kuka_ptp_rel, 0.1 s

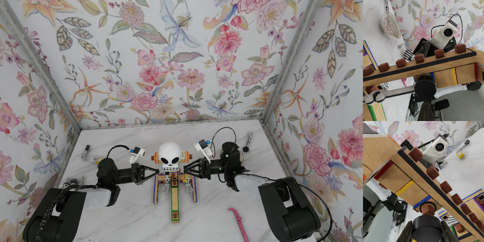R joints 14 100 48 37 -75 27, 330 -58 183, 3 100 -8, 74 -7 -67, 31. L joints -12 106 42 64 74 -76, 330 67 177, 7 -100 0, -26 -2 97, 0. Camera -60 -28 866, 70 -3 -72, -6 -100 -2

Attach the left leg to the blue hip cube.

R: PTP_REL {A1 0.27, A2 0.63, A3 -0.11, A4 1.28, A5 0.20, A6 -0.07}
R: GRIP(0.0)
L: PTP_REL {A1 -0.65, A2 0.10, A3 0.21, A4 -0.11, A5 -0.69, A6 0.01}
